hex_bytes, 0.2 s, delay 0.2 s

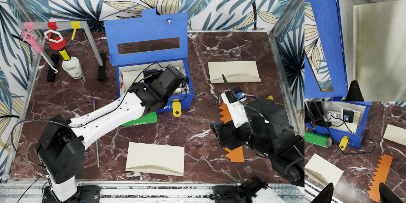R 193 598 195, -31 77 56, 91 6 42, 74. L -12 696 403, -9 60 79, 5 80 -60, 1. Camera 867, -2 92 40, 100 2 0

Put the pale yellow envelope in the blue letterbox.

8008008008008008003988447D59097A582D7BEFFF
